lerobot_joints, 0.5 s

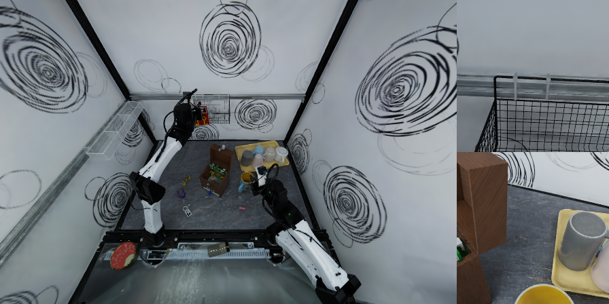R joints 27 31 35 -22 5 2, 241 -197 261, 88 35 -31, 37 -93 0, 30. L joints -25 115 127 -12 -25 -2, 565 122 468, 100 0 -1, 0 -100 3, 9. Camera -121 -57 892, 64 -1 -77, -1 -100 1
{"right_j1.pos": 27.4, "right_j2.pos": 30.8, "right_j3.pos": 34.6, "right_j4.pos": -22.2, "right_j5.pos": 5.0, "right_j6.pos": 2.1, "right_grip.pos": 32, "left_j1.pos": -24.7, "left_j2.pos": 115.5, "left_j3.pos": 126.6, "left_j4.pos": -12.3, "left_j5.pos": -25.1, "left_j6.pos": -2.3, "left_grip.pos": 9}

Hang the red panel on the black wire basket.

{"right_j1.pos": 27.4, "right_j2.pos": 30.8, "right_j3.pos": 34.6, "right_j4.pos": -22.2, "right_j5.pos": 5.0, "right_j6.pos": 2.1, "right_grip.pos": 32, "left_j1.pos": -23.6, "left_j2.pos": 120.6, "left_j3.pos": 132.2, "left_j4.pos": -15.6, "left_j5.pos": -23.8, "left_j6.pos": -1.5, "left_grip.pos": 4}
